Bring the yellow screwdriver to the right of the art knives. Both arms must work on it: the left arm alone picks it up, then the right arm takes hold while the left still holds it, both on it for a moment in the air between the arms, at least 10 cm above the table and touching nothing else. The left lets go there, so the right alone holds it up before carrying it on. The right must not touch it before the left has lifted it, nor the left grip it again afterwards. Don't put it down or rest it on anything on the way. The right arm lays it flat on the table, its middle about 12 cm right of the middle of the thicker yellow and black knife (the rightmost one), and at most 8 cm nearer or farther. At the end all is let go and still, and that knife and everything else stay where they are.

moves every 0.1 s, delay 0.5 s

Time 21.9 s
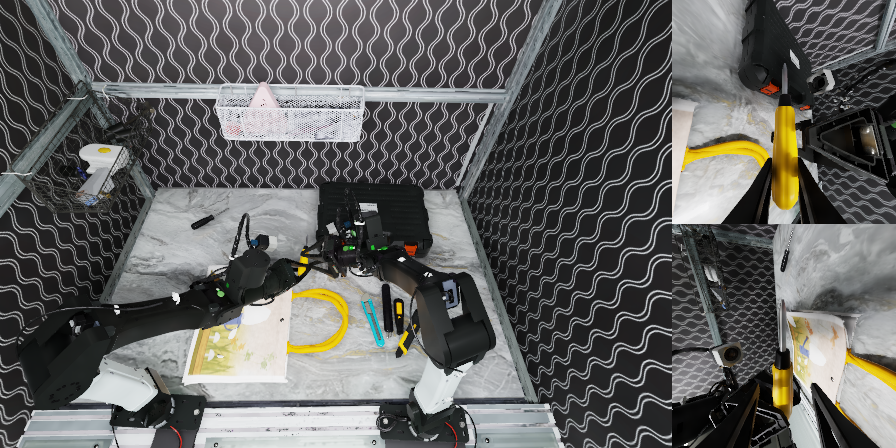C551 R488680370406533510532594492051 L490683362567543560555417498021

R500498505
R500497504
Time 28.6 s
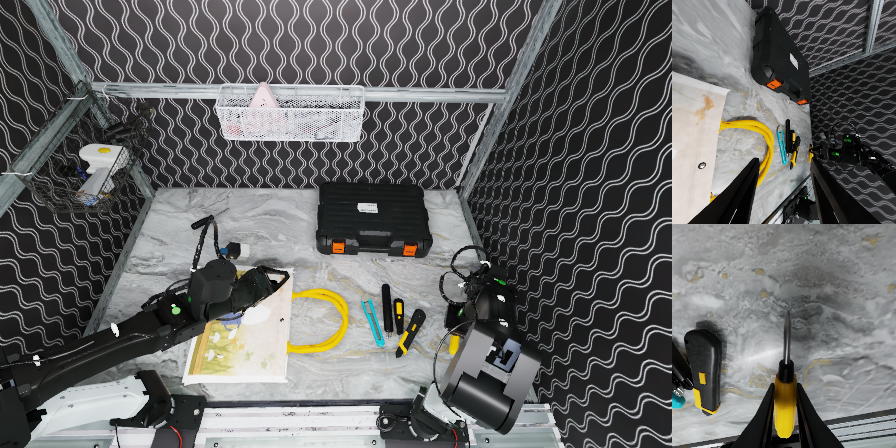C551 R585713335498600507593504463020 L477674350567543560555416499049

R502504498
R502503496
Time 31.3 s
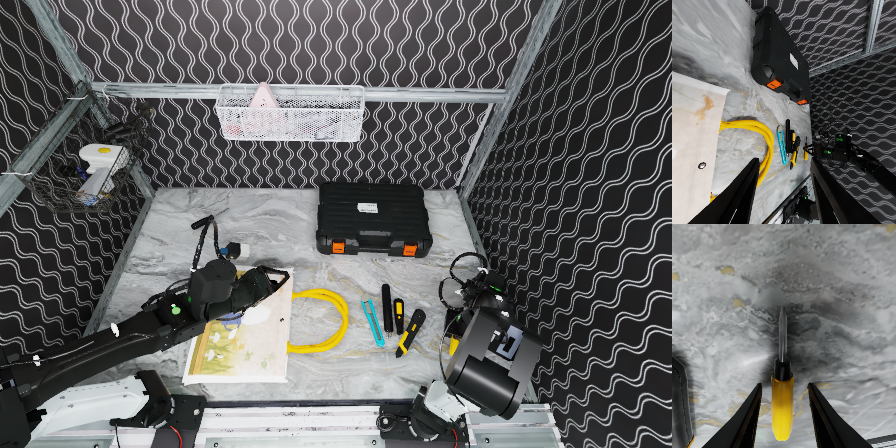C551 R587718335501600507593501463046 L477674350567543560555416499049

R494465493497500502500
R493482491496500503500
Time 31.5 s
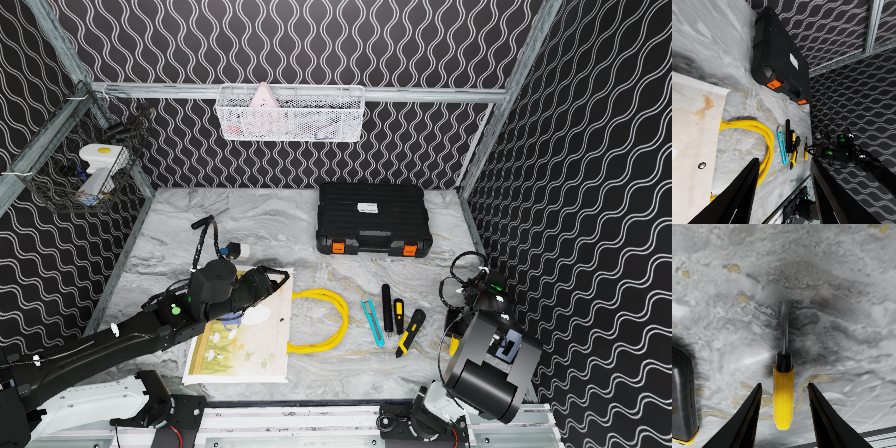C551 R588714336502600508593501463046 L477674350567543560555416499049

R494491493497500502500
R497494497
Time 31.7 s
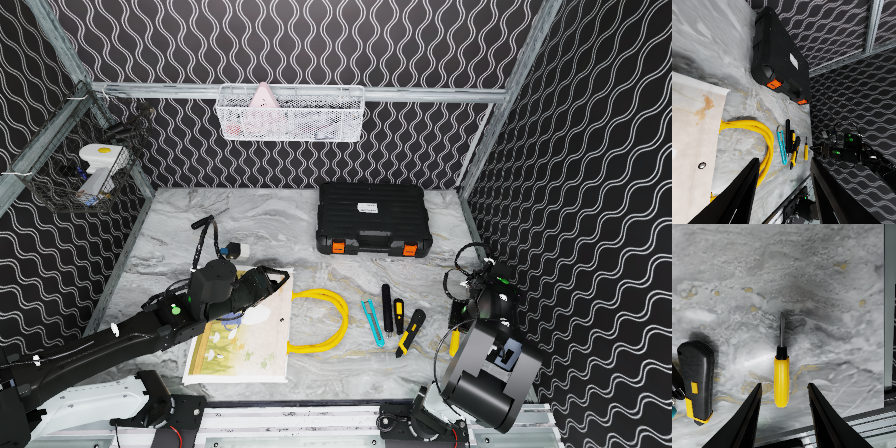C551 R589705338503599510593501463046 L477674350567543560555416499049

R499494500
R500494502
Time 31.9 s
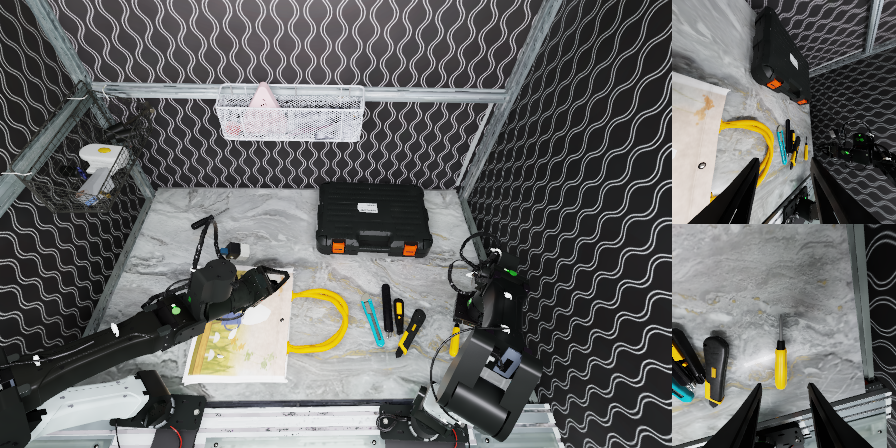C551 R589698338503599511593501463046 L477674350567543560555416499049

R500494503
R501495503
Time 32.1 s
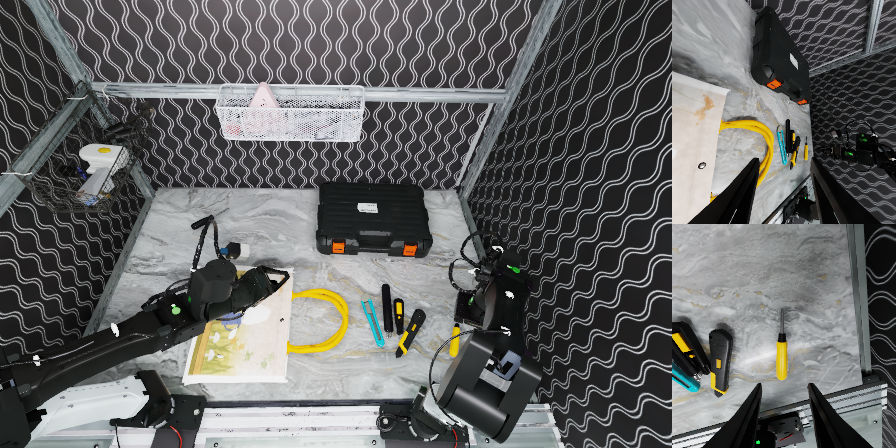C551 R588697336501600508593501463046 L477674350567543560555416499049

R501496502
R501498501
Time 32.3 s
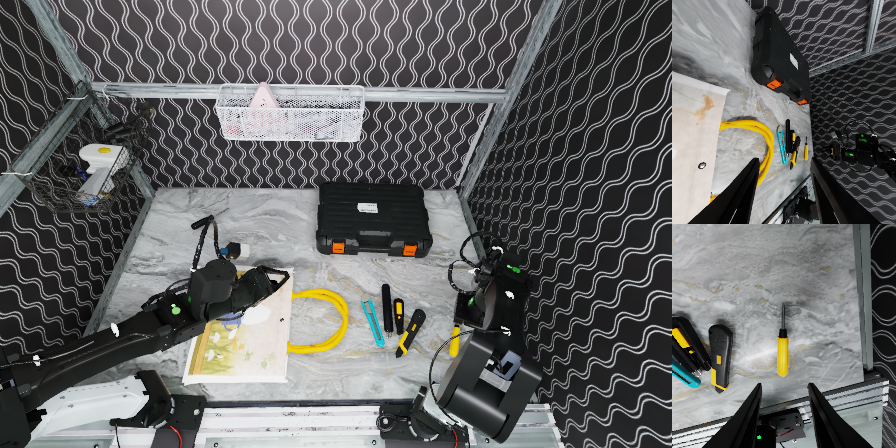C551 R587697335501600507593502463046 L477674350567543560555416499049

hold
hold
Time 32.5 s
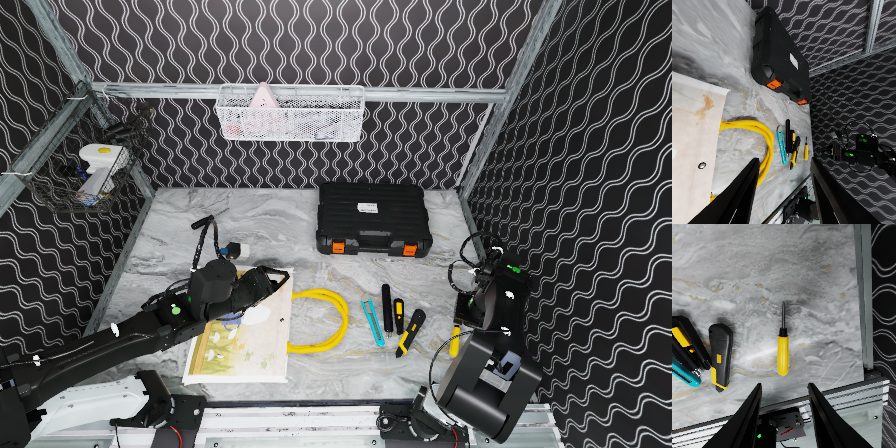C551 R587697335501600507593502463046 L477674350567543560555416499049

hold
hold
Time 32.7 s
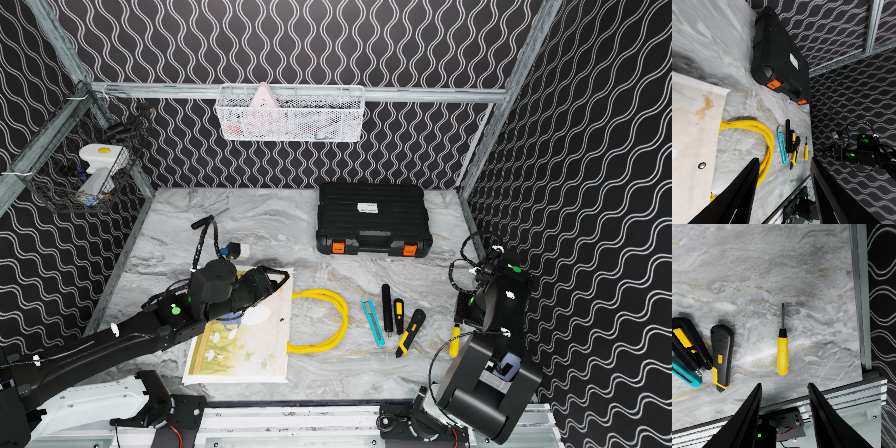C551 R588696336502600508593501463046 L477674350567543560555416499049

hold
hold
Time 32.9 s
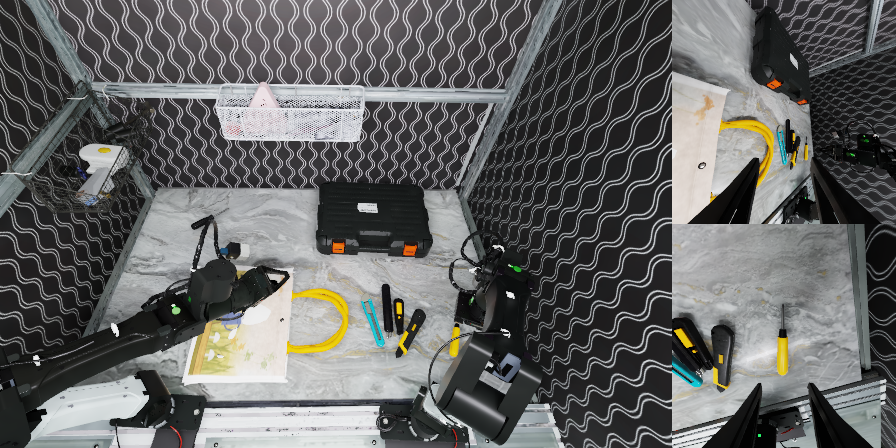C551 R588696336502600508593501463046 L477674350567543560555416499049

hold
hold
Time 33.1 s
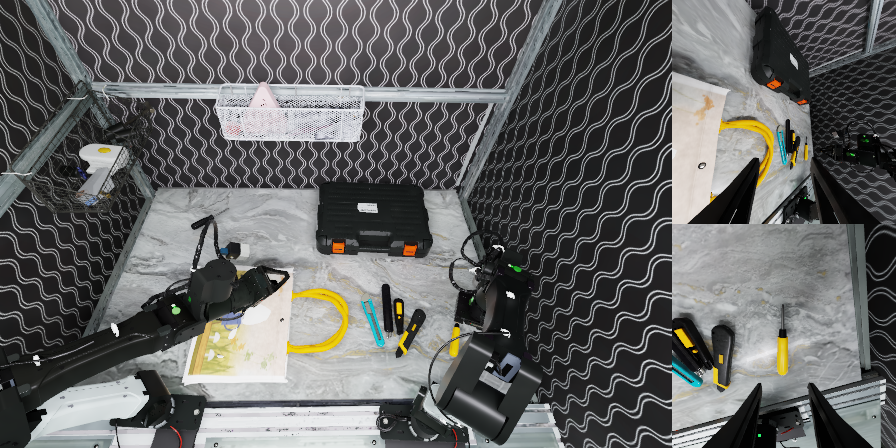C551 R588696336502600508593501463046 L477674350567543560555416499049

hold
hold
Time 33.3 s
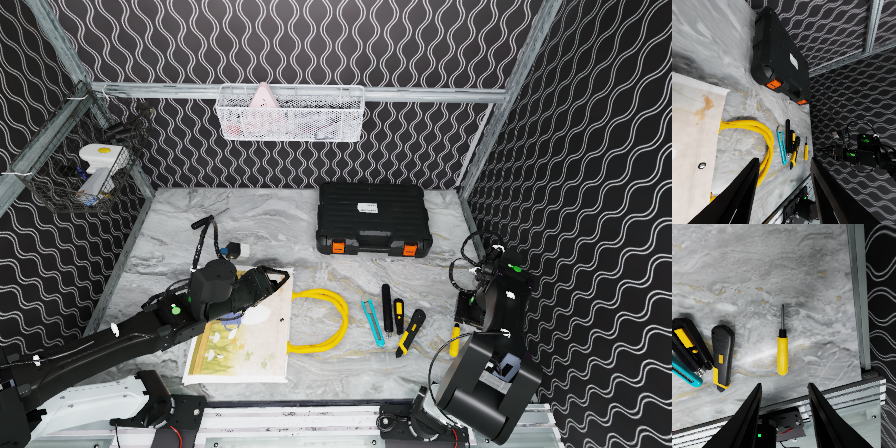C551 R588696336502600508593501463046 L477674350567543560555416499049

hold
hold
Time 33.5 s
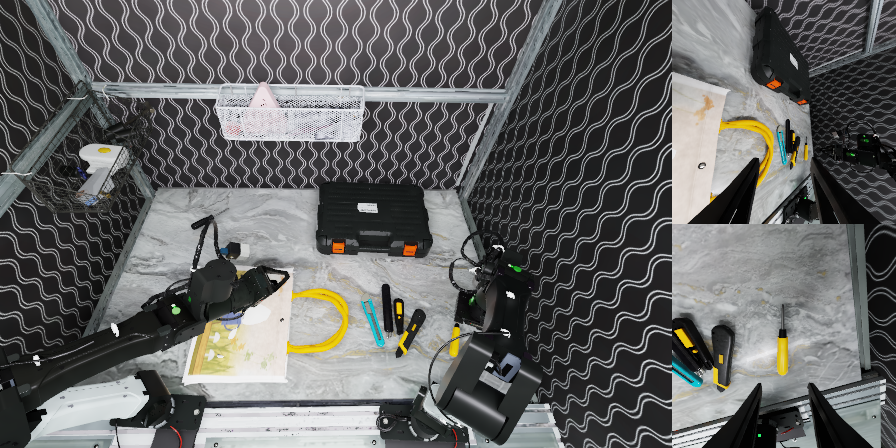C551 R588696336502600508593501463046 L477674350567543560555416499049

hold
hold
